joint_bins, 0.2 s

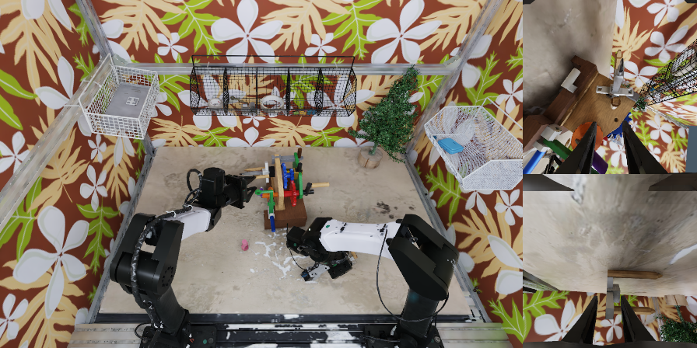R joints 51 106 63 -68 29 -53, 207 -174 50, 17 -55 -82, 94 34 -3, 31. L joints -14 98 49 26 28 -102, 434 108 161, 67 -66 -34, 49 4 87, 31. Camera -125 85 874, 64 -1 -77, -1 -100 0

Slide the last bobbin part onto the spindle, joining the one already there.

128 129 128 129 128 126 89 128 128 128 128 128 128 88
